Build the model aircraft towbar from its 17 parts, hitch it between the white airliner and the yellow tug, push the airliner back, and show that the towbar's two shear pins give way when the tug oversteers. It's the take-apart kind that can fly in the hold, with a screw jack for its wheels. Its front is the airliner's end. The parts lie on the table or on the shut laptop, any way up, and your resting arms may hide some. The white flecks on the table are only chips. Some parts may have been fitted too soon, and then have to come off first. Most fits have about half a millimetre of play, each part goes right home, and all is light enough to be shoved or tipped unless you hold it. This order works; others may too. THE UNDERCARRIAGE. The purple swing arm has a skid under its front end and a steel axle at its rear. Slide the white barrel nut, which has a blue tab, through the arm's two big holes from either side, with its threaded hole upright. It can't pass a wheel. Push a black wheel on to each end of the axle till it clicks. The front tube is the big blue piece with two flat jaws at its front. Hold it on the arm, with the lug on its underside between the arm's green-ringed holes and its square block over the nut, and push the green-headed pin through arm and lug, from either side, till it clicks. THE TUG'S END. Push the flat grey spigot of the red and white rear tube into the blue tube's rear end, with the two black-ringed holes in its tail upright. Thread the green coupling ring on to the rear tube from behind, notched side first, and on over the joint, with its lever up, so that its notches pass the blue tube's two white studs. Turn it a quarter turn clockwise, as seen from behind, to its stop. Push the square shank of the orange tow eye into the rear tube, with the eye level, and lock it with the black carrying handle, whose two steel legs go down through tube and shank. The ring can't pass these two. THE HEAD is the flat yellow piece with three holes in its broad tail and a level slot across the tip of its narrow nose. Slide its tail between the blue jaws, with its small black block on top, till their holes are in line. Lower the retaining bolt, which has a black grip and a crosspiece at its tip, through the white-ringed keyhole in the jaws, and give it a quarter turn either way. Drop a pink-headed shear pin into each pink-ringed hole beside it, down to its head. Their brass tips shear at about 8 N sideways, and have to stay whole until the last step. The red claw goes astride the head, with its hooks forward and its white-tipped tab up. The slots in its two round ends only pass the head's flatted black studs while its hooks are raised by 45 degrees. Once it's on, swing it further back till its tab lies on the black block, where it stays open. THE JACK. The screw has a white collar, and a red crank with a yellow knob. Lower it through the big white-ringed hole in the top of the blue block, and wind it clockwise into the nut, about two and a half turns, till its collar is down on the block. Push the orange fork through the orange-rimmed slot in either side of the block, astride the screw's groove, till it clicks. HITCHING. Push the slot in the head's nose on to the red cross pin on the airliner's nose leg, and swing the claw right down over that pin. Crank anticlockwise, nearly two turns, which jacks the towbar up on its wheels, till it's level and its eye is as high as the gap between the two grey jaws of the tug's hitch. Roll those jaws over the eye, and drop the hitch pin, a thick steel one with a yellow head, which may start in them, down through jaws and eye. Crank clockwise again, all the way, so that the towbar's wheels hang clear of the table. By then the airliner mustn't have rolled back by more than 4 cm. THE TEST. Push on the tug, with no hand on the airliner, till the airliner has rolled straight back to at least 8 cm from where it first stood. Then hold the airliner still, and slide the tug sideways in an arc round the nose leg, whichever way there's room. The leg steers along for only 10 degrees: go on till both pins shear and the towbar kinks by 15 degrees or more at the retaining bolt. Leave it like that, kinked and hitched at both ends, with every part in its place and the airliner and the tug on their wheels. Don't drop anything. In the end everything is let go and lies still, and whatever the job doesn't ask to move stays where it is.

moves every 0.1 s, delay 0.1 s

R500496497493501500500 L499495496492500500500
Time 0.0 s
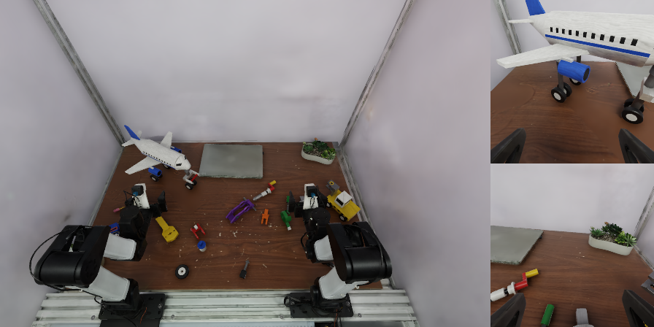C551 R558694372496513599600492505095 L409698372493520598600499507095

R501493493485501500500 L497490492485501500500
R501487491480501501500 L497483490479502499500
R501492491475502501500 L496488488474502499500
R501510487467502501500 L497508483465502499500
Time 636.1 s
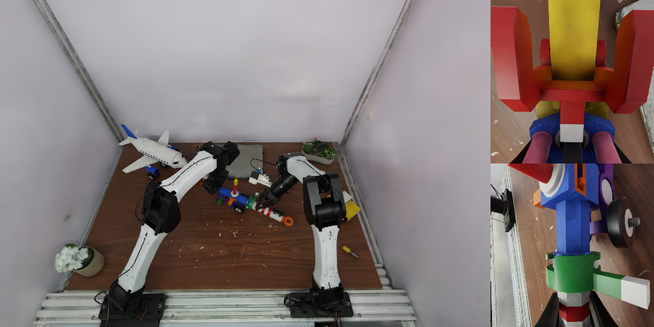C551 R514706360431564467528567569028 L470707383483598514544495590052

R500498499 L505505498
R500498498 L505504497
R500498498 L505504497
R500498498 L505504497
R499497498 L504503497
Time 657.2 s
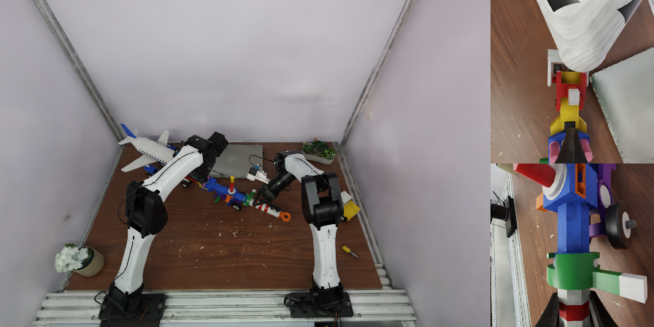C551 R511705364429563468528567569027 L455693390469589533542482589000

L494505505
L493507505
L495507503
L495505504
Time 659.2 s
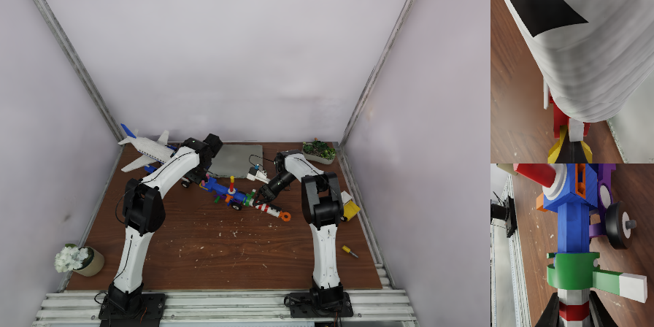C551 R511704364429563468528567569027 L450699393469590531544485589000

L493490502
L493490502
L494491502
L495491502
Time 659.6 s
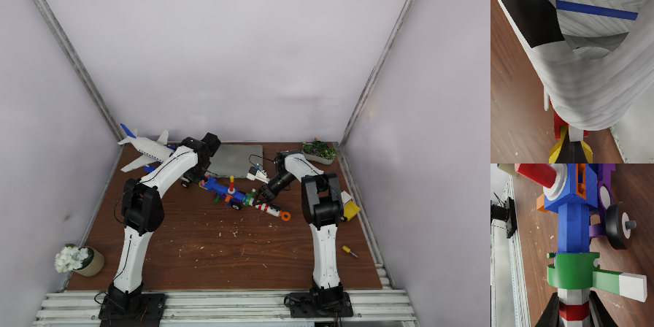C551 R511704364429563469528567569027 L449698393471591530544485589000

L500500500500500500500
L500500500
hold
hold
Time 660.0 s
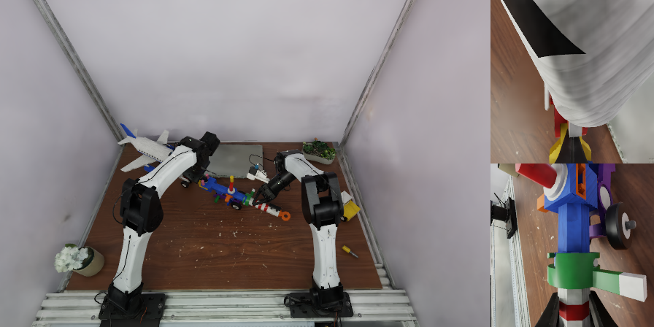C551 R511704364428562469528567569027 L449697393471591531544484588000

L503499498500500501500
L506496496501500503500
L509491493
L512487491
L518481489500500502515
L523479487500500500515
L528483485500500500526
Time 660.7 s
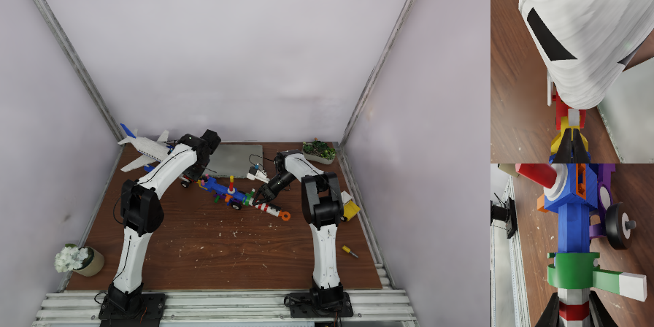C551 R511704364428562469528567569027 L450689393469589535543481588014

L532495481498501500516
L527506483496501500508
L520513487495501500500
L514517491495500501500
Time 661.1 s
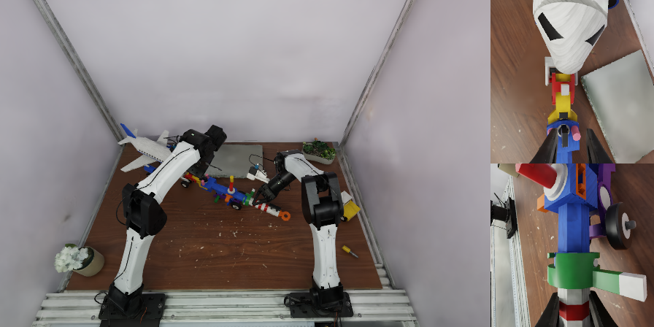C551 R511704364428562469528567569027 L455683390470588537544478587030

L513518494495500501500
L513517495496501500500
L514518495496501500500
L511518496495501500500
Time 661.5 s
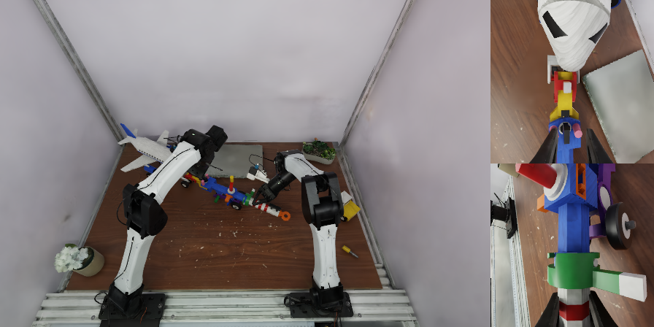C551 R511704364428562469528567569027 L455683389470588536543478588030

L510516496496501500500
L507510497497501500500
L504501498
L502498498
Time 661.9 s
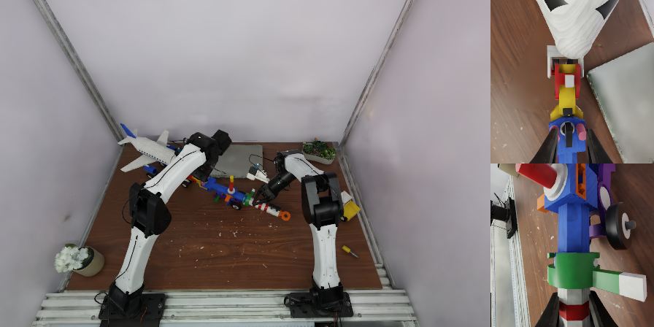C551 R511704364428562469528567569027 L457688389468589533544482588030

L501498499
L501498499
L501497500
L500497500
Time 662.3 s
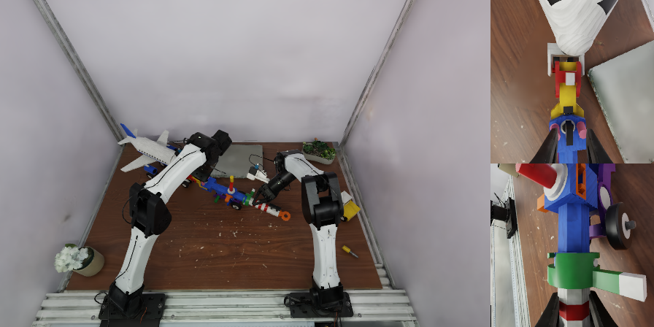C551 R511704364428562469528567569027 L457688388469589533544483588030

L500497500
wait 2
L503497500500505499500
R501501500500500499490 L507494500499509499500
L510492500499513499500
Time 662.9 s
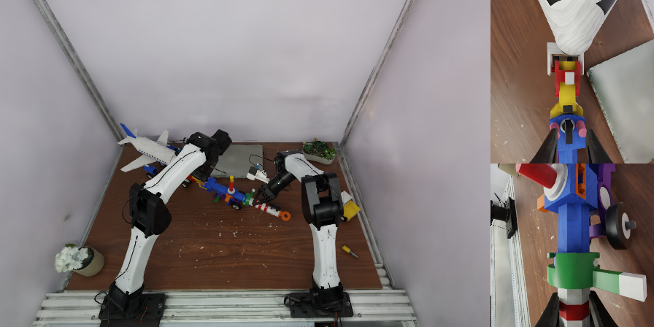C551 R511704364428562469528567569027 L458688388470589533545483588030

R501501501501501498490 L512489500499516498500
R501500500500502498490 L515483500500521498500
R501500498500503499490 L518478500501525497500
R500500496499504499490 L519473499502528497500
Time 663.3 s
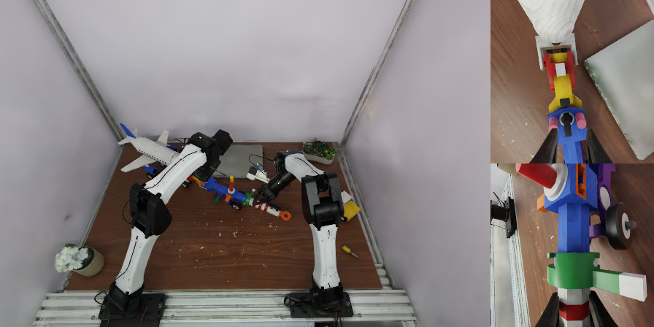C551 R511704364429563469528566569027 L461688388475591533557486581030

R500501496498504499490 L520471498502529497500
R499502497498505500490 L520472499503530498500
R499503497498505500490 L520474499503531499500
R499503495497506500490 L520474498504531499500
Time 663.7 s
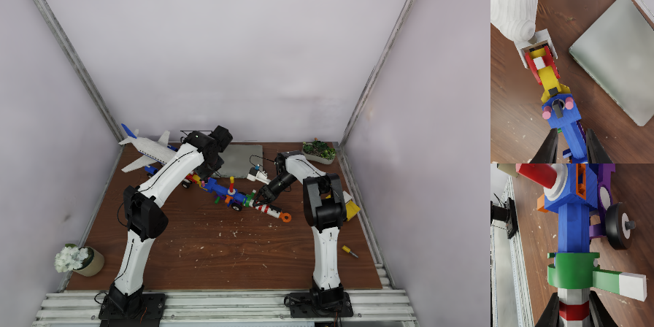C551 R511703362429563470530566568027 L466682386486592537575486564030

R499502495496506501490 L520475498505531499500
R498503496496506501490 L520476498506531500500
R498503496495506501490 L521478499506531500500
R497503496495506502490 L521481499507531500500
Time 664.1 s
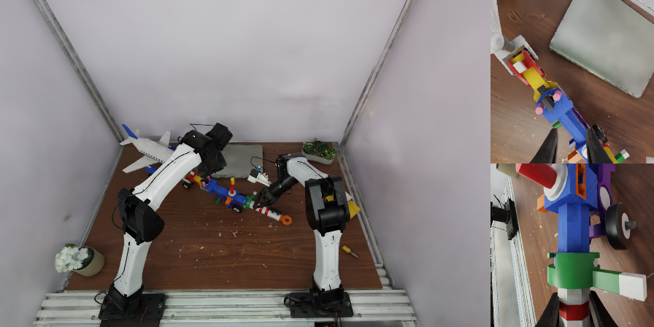C551 R511703359428564471532567567027 L471677384497591540592486537030

R497503496495505502490 L521483499507531500500
R498503497495505502490 L521485499507530500500
R498503498495505502490 L523484500508530500500
R498503499495505502490 L523488500508530500505
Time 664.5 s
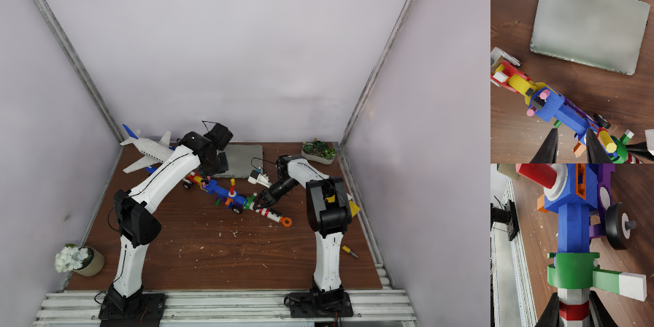C551 R511703358428563472533567567027 L476676383505591541598488514030

R497503499495504501490 L522490499508531501505
R497503500495504501490 L522492499509531500500
R498503500495504501490 L522492499509531500500
R498503500495504501490 L522491498510531499500
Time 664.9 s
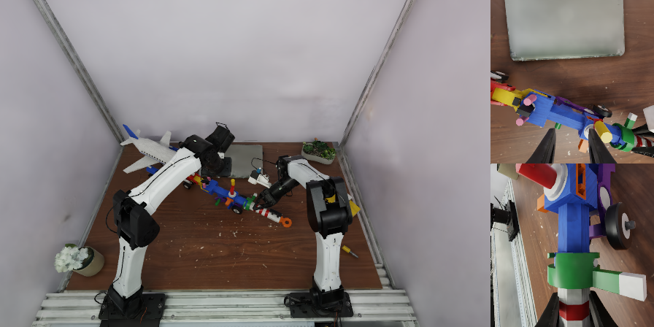C551 R511703358428563472533567566027 L480679381513591539599491486034

R498502500495504501490 L523490499511530499500
R498502500496503501490 L518488501510523498500
R499502500496502501490 L518486502510521497500
L516486502510520497500
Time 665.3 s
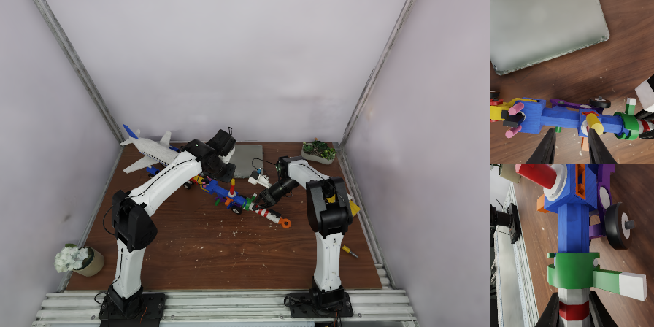C551 R511703358426562472534569564027 L484681379520591537592495462034

R500502501 L515488500510519497500
R500502501 L513487500509515497500
R500502501 L513486500509514496500
R500502501 L513486501509514496500
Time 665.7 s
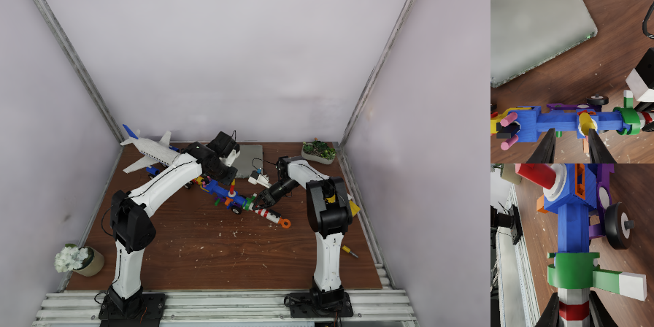C551 R511703358426561472534570563027 L486682378524590536586497449034

R500502501 L513488500508515497500
R500502501 L512488500508514497500
R500502501 L511487501507510496500
R500502501 L509487502506507496500
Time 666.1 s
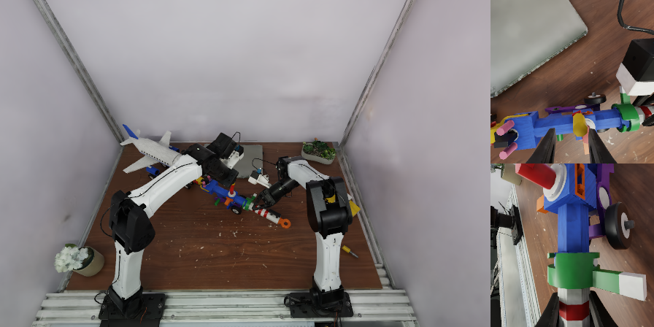C551 R511702358426561472534570563027 L488684377527590534579500439034

R500502501 L508484503506505495500
R500502501 L507484503506504495500
L507484504506503495500
L507484504506503495500
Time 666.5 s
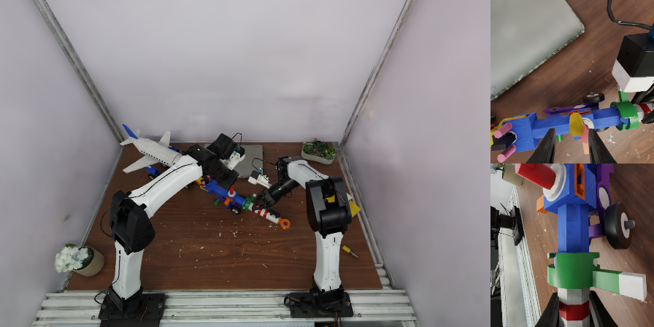C551 R510703358425560472534571562027 L488683376528590534578500437034

L506486503505502495500
L504491502504501497500
L503496501
hold
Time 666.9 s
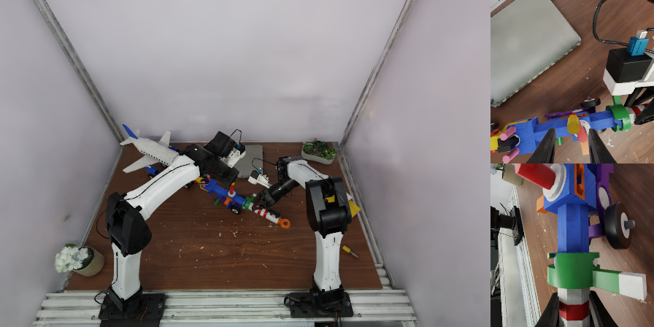C551 R510703358425560472534571562027 L490679377533586538577500436034

L500503500
L499503500
L498503500
L499502500
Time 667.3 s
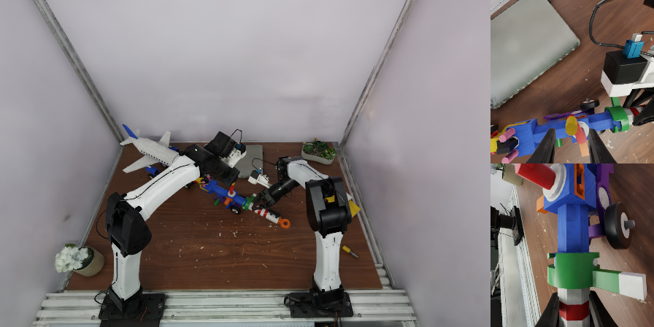C551 R510703358425560472534571562027 L490679377533586539576500435034

L499502500
L499502501
L499502500
L499502500
L499502501
L499502500
L499502500
L499502500
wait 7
L501507502
L503511503500500499500
L504514505
L506511506502500498500
L506507506502500498500
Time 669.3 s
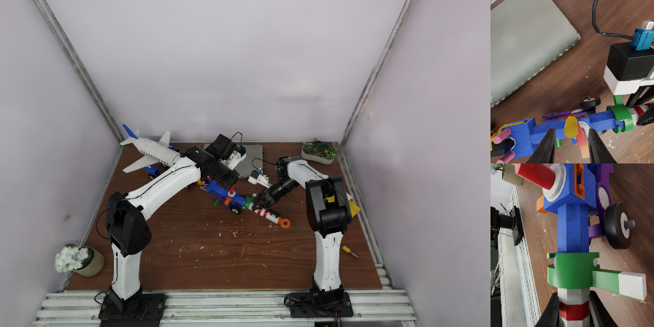C551 R510703358425560472534571562027 L490682377532587537576500435034

L505507505
L503507504
L502508502501500499500
L502505502
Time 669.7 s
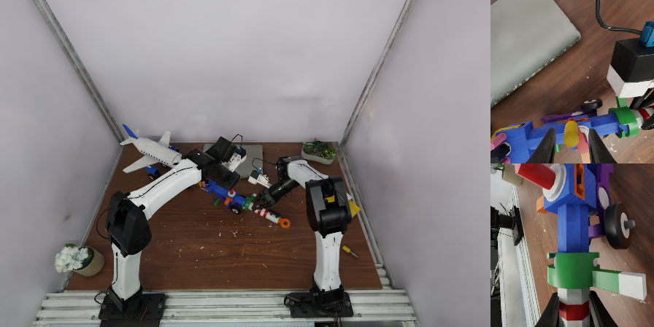C551 R510703358425561472534570562027 L490686377532587537576500435034

L503500503
L504497504
L504495504
L503495504
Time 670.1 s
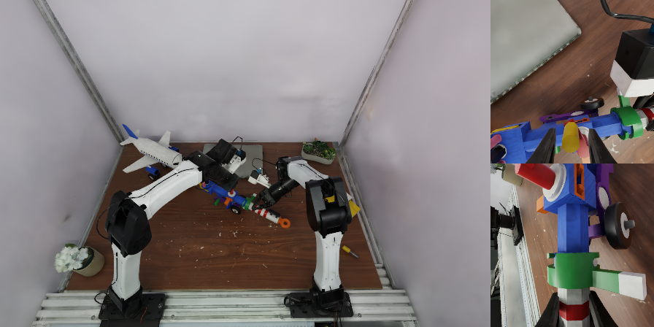C551 R510703358425561472534570563027 L490688377531588537576500435034

L503495504
L503495503
L503496503501500499479
L501496502501500499479
L501497502501500499489
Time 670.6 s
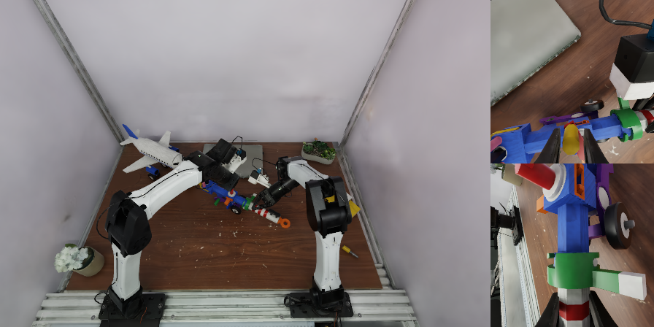C551 R510703358426561472534570563027 L490687377532587538576500435019

L501497501
L502497501
L502497501
L501497501
L501497502
L501497501
L501497501
L501497501
L501497501
L501497501
L501498501
L501498501
L501498501
L501498500
L501498500
L501498500
L501498501
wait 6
L492500500
L485502500
L480502495
